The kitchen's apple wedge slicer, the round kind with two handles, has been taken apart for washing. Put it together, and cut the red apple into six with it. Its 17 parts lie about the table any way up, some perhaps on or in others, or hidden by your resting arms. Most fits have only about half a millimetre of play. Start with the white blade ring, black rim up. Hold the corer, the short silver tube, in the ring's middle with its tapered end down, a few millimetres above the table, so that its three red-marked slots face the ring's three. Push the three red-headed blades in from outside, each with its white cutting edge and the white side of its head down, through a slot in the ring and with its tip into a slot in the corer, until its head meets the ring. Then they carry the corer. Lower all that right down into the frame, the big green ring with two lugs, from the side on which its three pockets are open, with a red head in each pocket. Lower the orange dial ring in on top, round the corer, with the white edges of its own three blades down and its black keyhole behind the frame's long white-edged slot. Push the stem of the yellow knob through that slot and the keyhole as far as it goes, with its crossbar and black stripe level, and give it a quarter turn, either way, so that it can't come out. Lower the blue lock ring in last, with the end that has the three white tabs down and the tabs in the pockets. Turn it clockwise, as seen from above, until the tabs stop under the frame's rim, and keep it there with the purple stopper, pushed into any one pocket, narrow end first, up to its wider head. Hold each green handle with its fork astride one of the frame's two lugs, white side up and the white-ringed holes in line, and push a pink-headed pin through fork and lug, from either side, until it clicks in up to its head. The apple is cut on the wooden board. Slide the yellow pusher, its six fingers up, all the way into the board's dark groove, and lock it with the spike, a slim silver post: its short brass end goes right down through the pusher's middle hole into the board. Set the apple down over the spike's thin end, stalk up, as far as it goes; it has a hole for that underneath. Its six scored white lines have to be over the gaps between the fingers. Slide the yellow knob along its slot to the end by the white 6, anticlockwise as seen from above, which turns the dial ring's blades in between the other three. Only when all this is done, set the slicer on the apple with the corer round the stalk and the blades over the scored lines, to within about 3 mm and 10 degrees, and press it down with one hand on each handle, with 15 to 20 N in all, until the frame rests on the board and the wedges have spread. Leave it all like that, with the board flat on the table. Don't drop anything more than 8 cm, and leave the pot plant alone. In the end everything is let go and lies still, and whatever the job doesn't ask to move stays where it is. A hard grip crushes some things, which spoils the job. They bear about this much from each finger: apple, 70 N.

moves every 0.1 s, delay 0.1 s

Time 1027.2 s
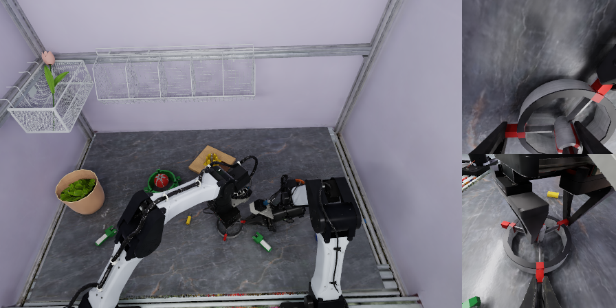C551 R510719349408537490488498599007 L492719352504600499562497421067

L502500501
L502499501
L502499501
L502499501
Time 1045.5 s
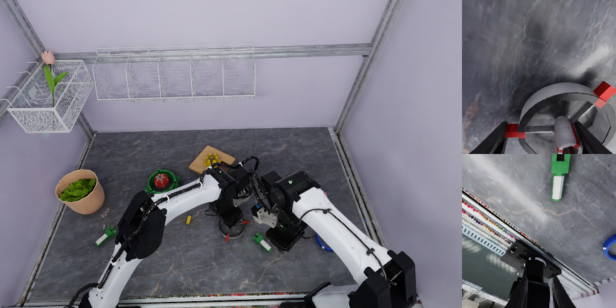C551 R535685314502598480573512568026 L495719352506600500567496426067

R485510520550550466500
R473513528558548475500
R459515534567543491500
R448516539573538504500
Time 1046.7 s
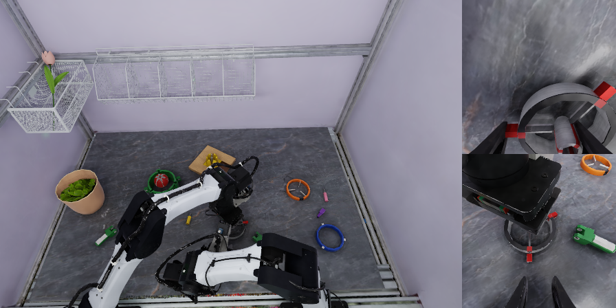C551 R494709326529562573594497465026 L495719352506600500567496426067

R498519507510499499500
R499510506509498499500
R498503506508498499500
R499501506508498499500
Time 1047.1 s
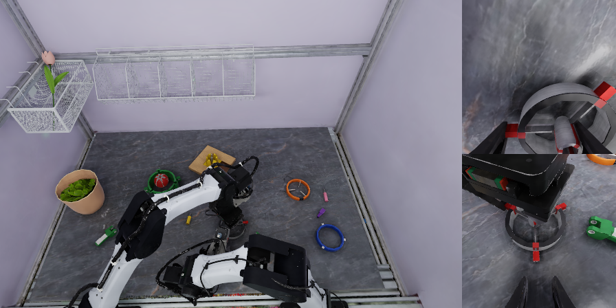C551 R492715327529561574593499464026 L495719352506600500567496426067

R500501506508498498500
R500501506508498498500
R500501505507498498500
R500500504505498498500
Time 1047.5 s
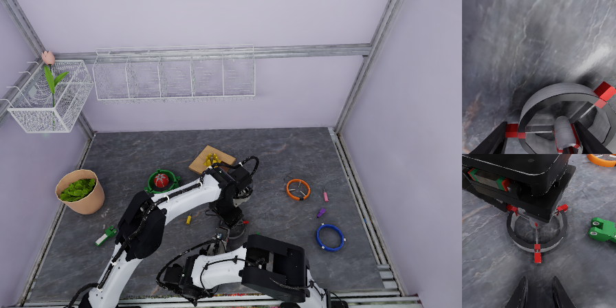C551 R492715328528559575594500465026 L495719352506600500567496426067

R499498503504499499500
R499498502
hold
hold
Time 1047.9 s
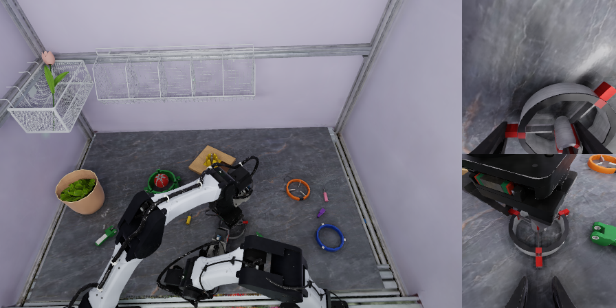C551 R492715329528555579594501466026 L495719352506600500567496426067

hold
hold
R499504500499500501484
R497507500499500502484
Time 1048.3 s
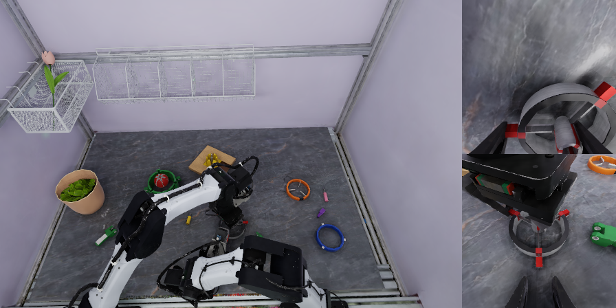C551 R492715329528554579594501466023 L495719352506600500567496426067

R498510502499500501481
R500512503499500500489
R502510504
R504508506
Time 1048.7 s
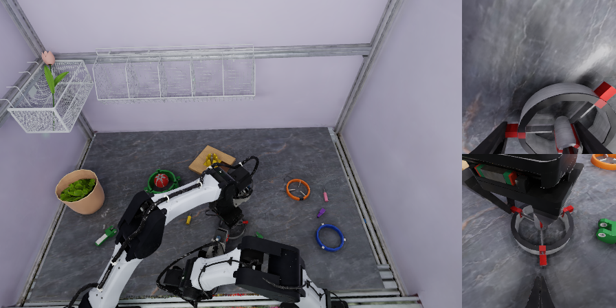C551 R491717329527555579594502466000 L495719352506600500567496426067

R504506506
R505505507
R505503507
R505502507
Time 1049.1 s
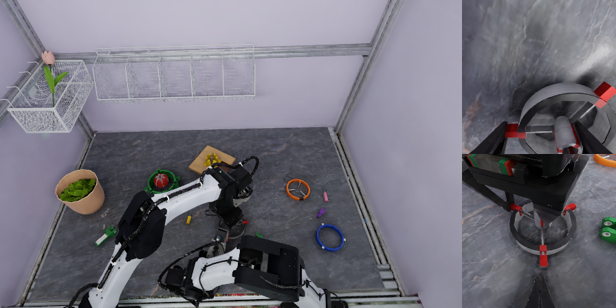C551 R491718330526555579594503467000 L495719352506600500567496426067

R505501507
R505500507
R505500507
R505499506
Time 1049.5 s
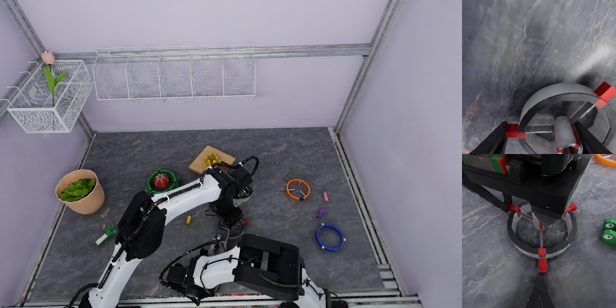C551 R492719331527555579594502467000 L495719352506600500567496426067

R504498505
R503497505
R502496504
R503497504
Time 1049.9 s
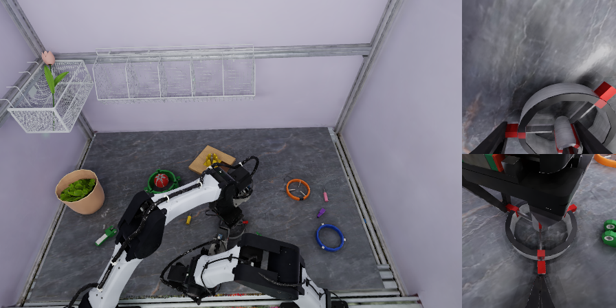C551 R493720331527555579594501467000 L495719352506600500567496426067

R503496504
R502496504
R500496502
R499496501
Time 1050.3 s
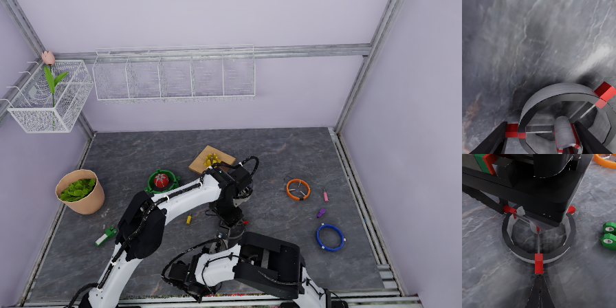C551 R493720332528555579594500467000 L495719352506600500567496426067

R499497501
hold
hold
hold
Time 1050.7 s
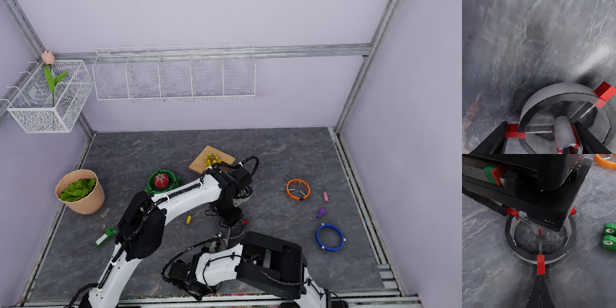C551 R493719332527555579594501467000 L495719352506600501567496426067

hold
L500500500500500500514
L500500500
L500500500500500500496
L500499500500500500487
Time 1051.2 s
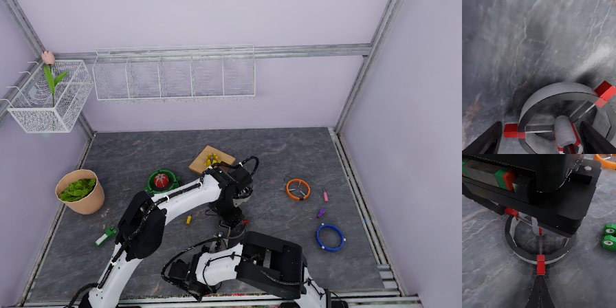C551 R493719333527555579594501467000 L495719352506600500567496426077

L500499500500500500492
hold
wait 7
L500499501500500500507
L500499501500500500507
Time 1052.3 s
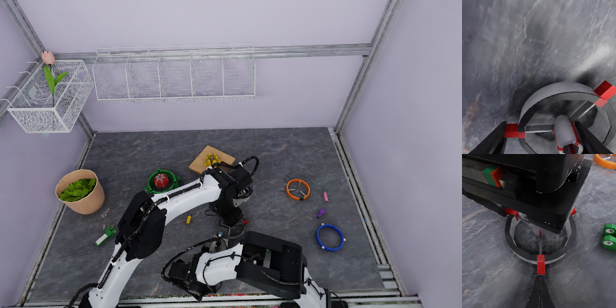C551 R493719333527555579594501467000 L495719352506600500567496426069

hold
hold
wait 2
L501499501500500499506
L501499501500500499506
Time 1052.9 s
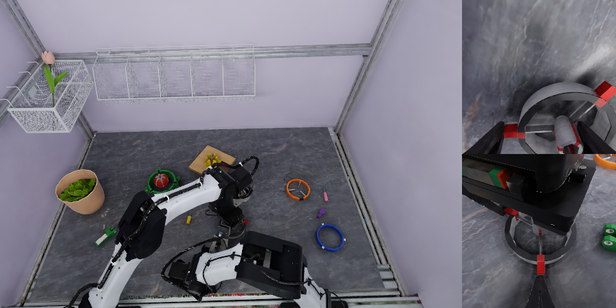C551 R493719333527555579594501467000 L495719352506600501567496426076

hold
hold
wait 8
R501497494500501498500 L497493498499500501500
R502493489 L494488497498500502500
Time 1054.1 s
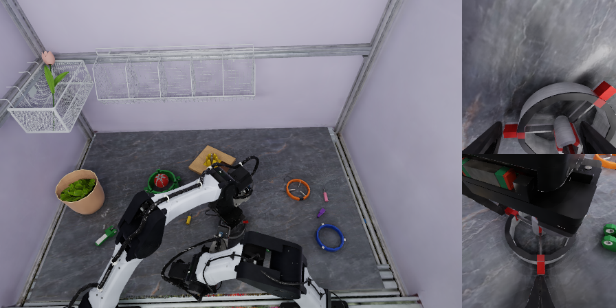C551 R493719333527555579594501466000 L495719352507600500567496426080

R503480486499500495500 L494476501499500501500
R502467485498499494500 L494467502500500500500
R501460490489496490514 L475465510502500498492
R503460495479495485509 L455467516503501497492
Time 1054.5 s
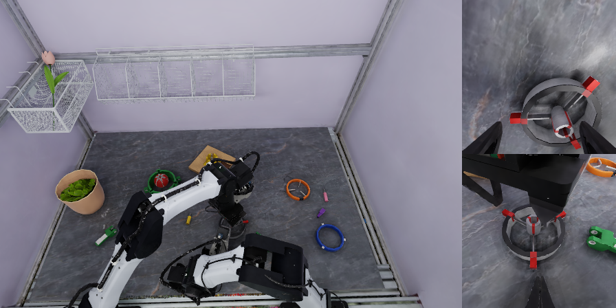C551 R494714330530554578594497466001 L495714353507600501567496426078

R506478500460487478521 L435466522503500497485
R509496503444479472513 L431463528506499495489
R511505505437471475526 L433467529507500494481
R505505503436464483518 L435473526507500494487
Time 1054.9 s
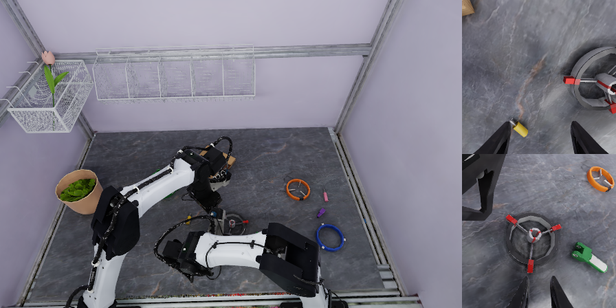C551 R495705334534572561594473479027 L475706360509600502570495429059

R499500502439457495524 L438479529508500494477
R494495502442452505515 L438483532509498494484
R492489507451450515509 L443489536512496494487
R489483511459450523500 L448493538514494494495
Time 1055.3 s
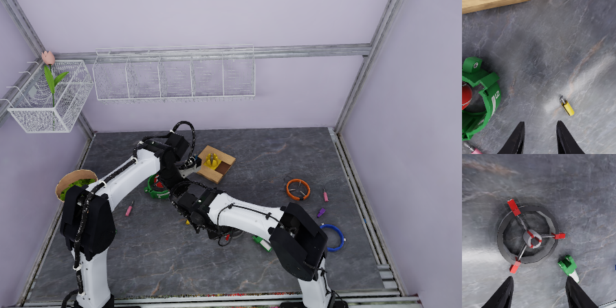C551 R499705341527593524590467527055 L452701371513599508575496434033

R488491513473459525500 L466501528512495496500
R485500515484469524500 L481507519509497497500
R486512505491481516500 L494503510507500498500
R487520499494491510500 L501498505505501498500
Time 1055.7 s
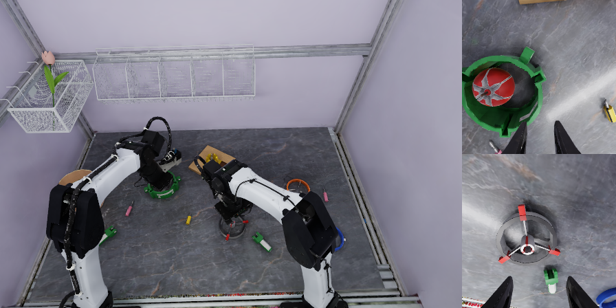C551 R502703348508600503580492559056 L439704378514598516580499440029

R488517495496495507500 L502494503504501498500
R487510497497498506500 L502493501504501499500
R486505499498498506500 L502494500503501499500
R486503499498498506500 L501494500503501499500
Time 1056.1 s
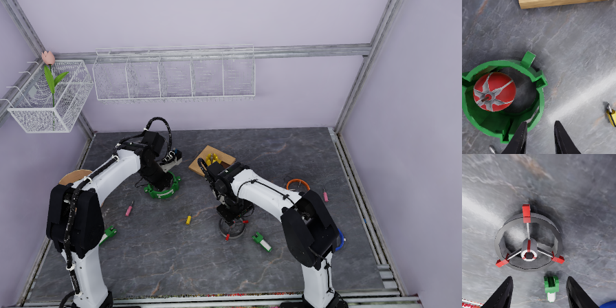C551 R502707347506600501578495563056 L439705379515597518580499440029

R487504499498498506500 L500493500
R487504499498498506500 L501493500
R489503499498499505500 L501495500
R492503499498499503500
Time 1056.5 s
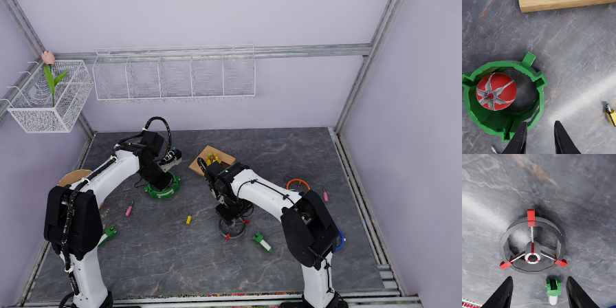C551 R501707347503600501577497563056 L439704379515597520580500439029

R495503499
R497503500 L500502499
hold
hold
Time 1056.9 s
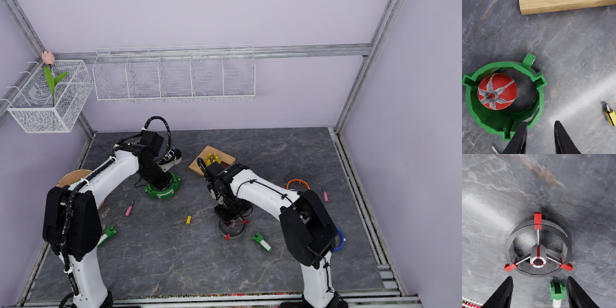C551 R499708347500600499577500564056 L439703379516597521579500439029

R499498501
R499498501
R499498501
hold
hold
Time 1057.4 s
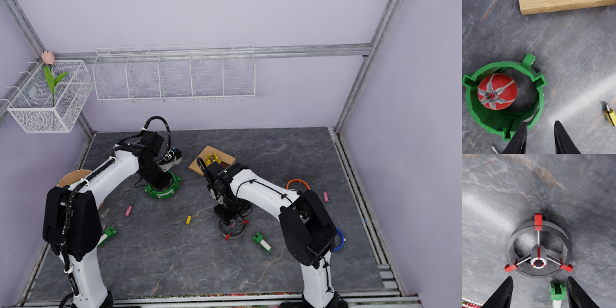C551 R499708347500600499577500564056 L439703379516597521579500439029

hold
hold
R498510503502500501500 L503510505501500499500
R495519505503500503500 L507519509502500498500
R497526503502500502500 L507525509
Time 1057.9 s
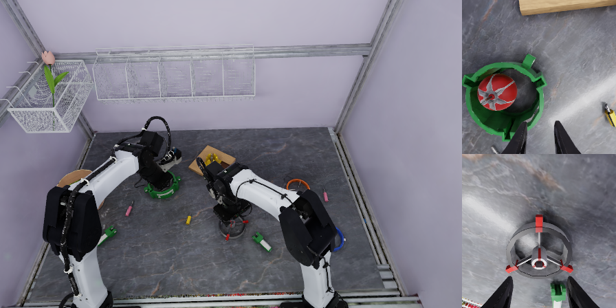C551 R498708348499600500577500564056 L439704380516596521579500439029

R501529499 L506529508
R502525497499500499500 L505530505498500500500
R504522496498500499500 L505528502
R503516496 L504520502
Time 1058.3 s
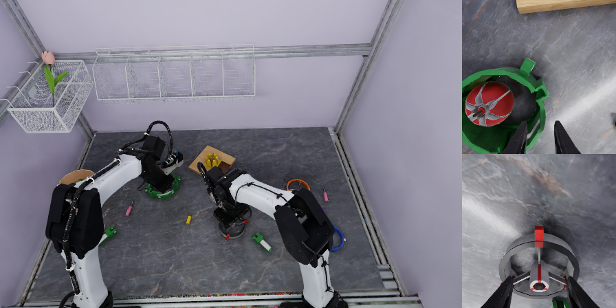C551 R498714348499600501577500564056 L440709381517596522579500439029

R503511496 L504514500
R503508496 L504510501
R503506496 L504509500
R504506495 L503510499
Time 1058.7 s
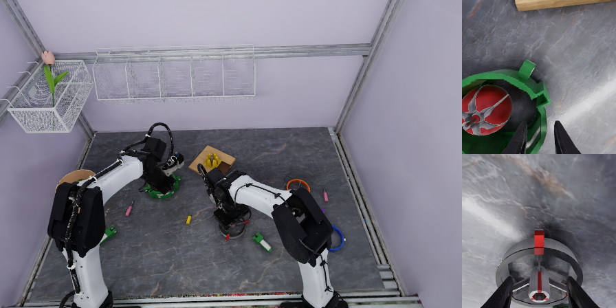C551 R498717348499600501577500564056 L440712382517596522579500439029

R504506495 L503509499
R503505496 L503509499
R502503498 L502506499
L501503500
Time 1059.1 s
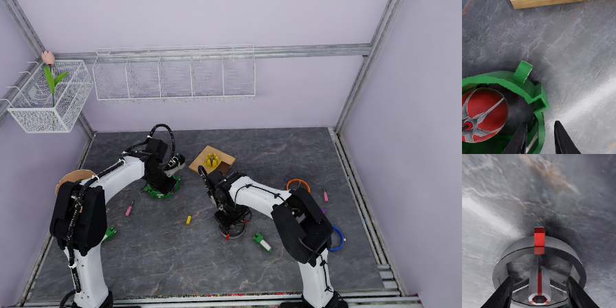C551 R499718347499600500577500564056 L441714381517596521579500439029

hold
hold
hold
R501500500500500500507 L499499500499500500491
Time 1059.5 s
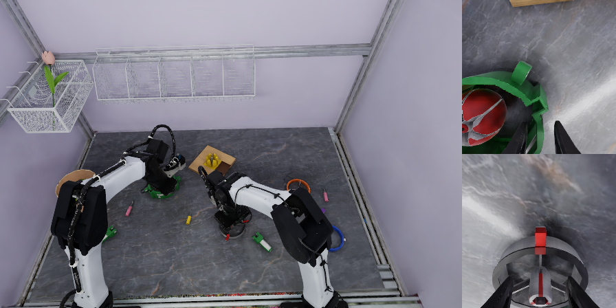C551 R499718347499600500576501564056 L441714381517596521579499439029

R501500500500500499507 L499500500499500500491
L499499500500500500495
hold
L499498501
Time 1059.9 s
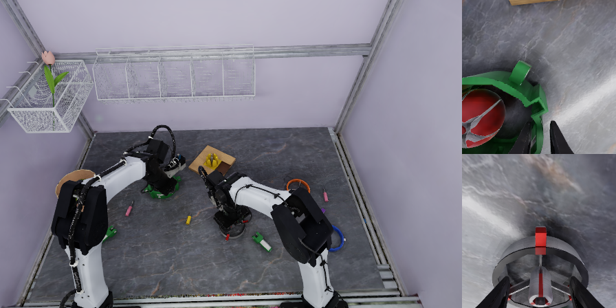C551 R499718347499600500576501564062 L441715381517596520579499439020

L499498500
R500499501500500500506 L499498501500500500490
R500499501500500500506 L499498501500500500490
L499498500500500500494
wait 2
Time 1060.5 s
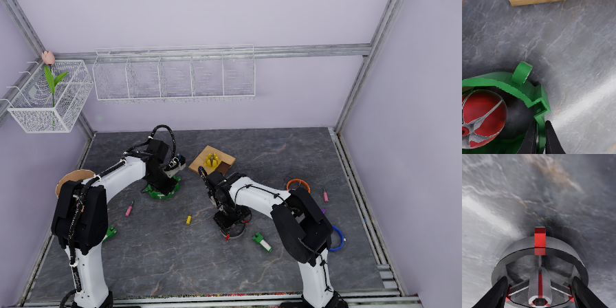C551 R499719347499600499576501564067 L441715381517596521579499439010

hold
R500499500501500500507 L500498500500500500490
R500499500500500500507 L501498500500500500490
R500499500500500500506 L500499500500500500493
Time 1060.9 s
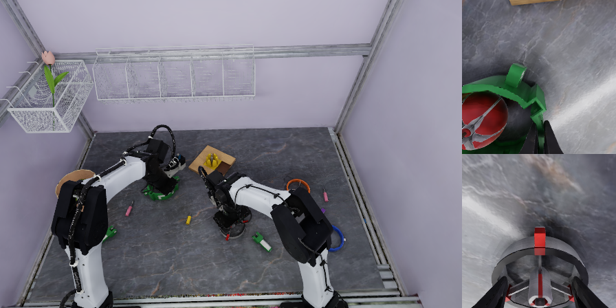C551 R499719347499600499576501564067 L441715381517596520579499439008

R500499500500500500506 L500499501501500500493
R500499500500500500506 L500499502501500500493
R500499500500500500508
R500499500500500500508
R500499500500500500508
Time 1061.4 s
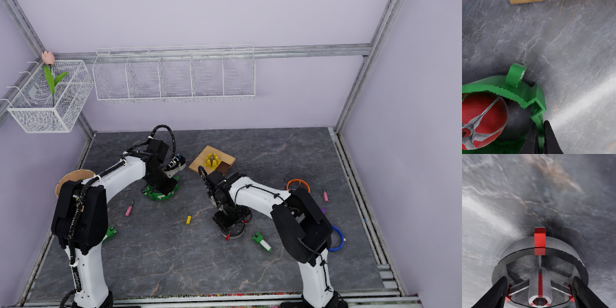C551 R499718347499600499576501564067 L441715381517597520579499439008

R500499500500500500508
R500499500500500500508
R500499500500500500508
R500499501501500500508
R500500501501500500508
R500500501501500500508
R499500501500500500508
R499500501500500500508
R501492498499500499508 L498498505500500501493
R503485496498500499508 L495497510499501501493
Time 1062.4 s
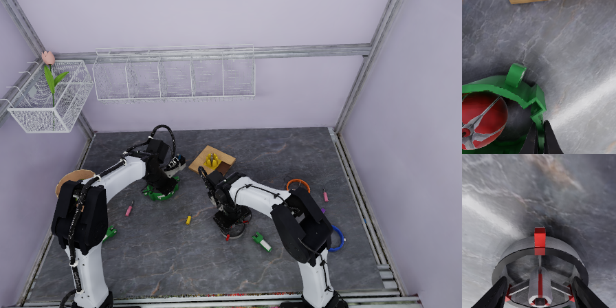C551 R499718347500600499576501564067 L441715381517597520579499439008

R504473497499500499508 L495493510
R505464498499500500508 L493493506497500501493
R517466505501500501508 L492490497495500502493
R528470511503499502508 L494485494494500502493
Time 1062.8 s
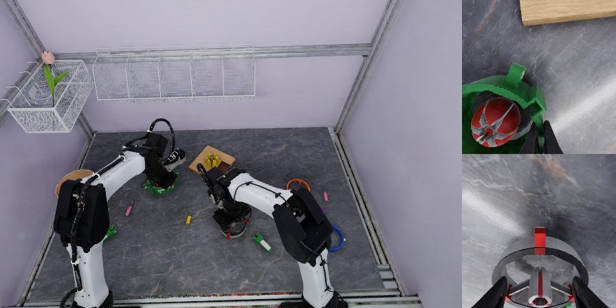C551 R499713346502600497576501565067 L441710386517596522579500439008

R542478514503501502508 L495476492494501502493
R548485514503501502508 L495469491494501502493
R550492510501501501508 L507470487496499501493
R548494509501500500508 L519473484498497501493
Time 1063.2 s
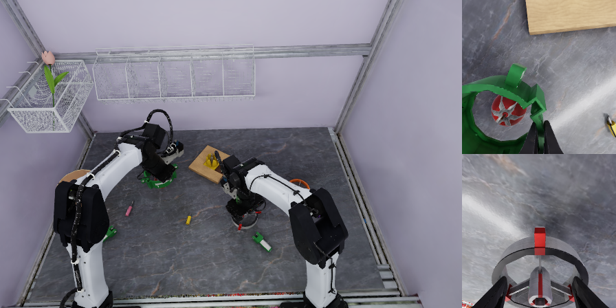C551 R512708352500600498578501562067 L441700387517596522579500439008

R546493511501500501508 L537485473498496501493
R546493511502500501508 L553489466499495500493
R540493508502502501508 L560492462501495500493
R533493505502502501508 L558497461501494500493
